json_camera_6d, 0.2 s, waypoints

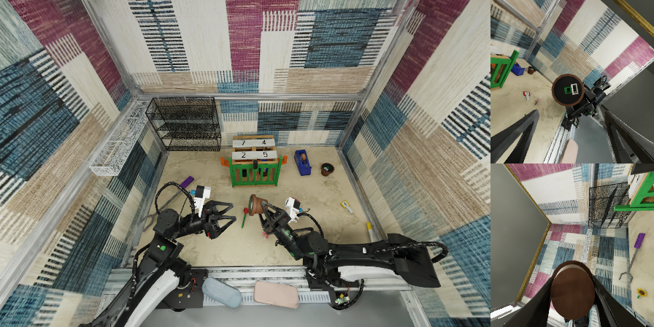R 56 147 635, -65 -74 20, -22 43 88, 53. L -48 161 614, 96 -27 9, 15 19 -97, 93. Camera 897, -2 -64 -77
{"right": {"position": [0.056, 0.147, 0.635], "rotation": [0.732, -0.522, 0.439, -0.217, 0.432, 0.875], "gripper": 0.053}, "left": {"position": [-0.048, 0.161, 0.614], "rotation": [-0.246, -0.944, -0.221, 0.147, 0.189, -0.971], "gripper": 0.093}}

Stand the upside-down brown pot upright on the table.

{"right": {"position": [0.056, 0.145, 0.633], "rotation": [0.729, -0.523, 0.442, -0.226, 0.425, 0.876], "gripper": 0.012}, "left": {"position": [-0.049, 0.161, 0.614], "rotation": [-0.247, -0.943, -0.222, 0.147, 0.190, -0.971], "gripper": 0.093}}
